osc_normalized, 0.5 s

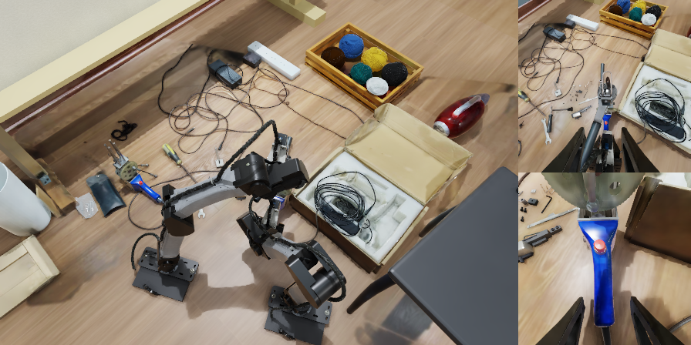R 234 -70 48, 70 -3 -71, -5 -100 -1, 53. L 284 -67 350, 75 4 -66, 4 -100 -2, 42. Camera -264 -190 1260, 48 16 -86, 29 -96 -1

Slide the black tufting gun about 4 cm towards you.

[0.079, 0.006, -0.065, 0.001, 0.003, 0.010, -0.13, 0.000, 0.000, 0.000, 0.000, 0.000, 0.000, 0.11]
